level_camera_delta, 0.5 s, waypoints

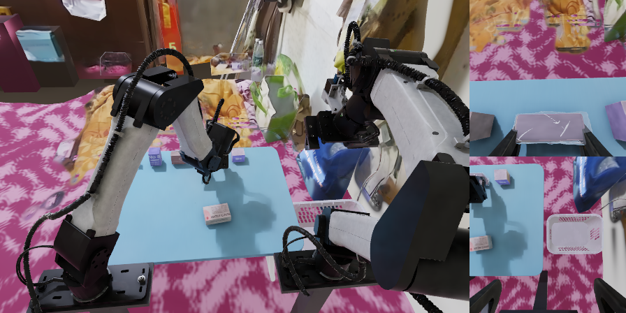R 221 381 473, -5 90 44, 99 0 10, 92. L -54 620 688, -8 62 78, 100 1 10, 56. Camera 649, 3 67 74, 100 -4 0

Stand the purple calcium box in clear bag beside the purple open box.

R500500500501500500499 L496500506504497501494
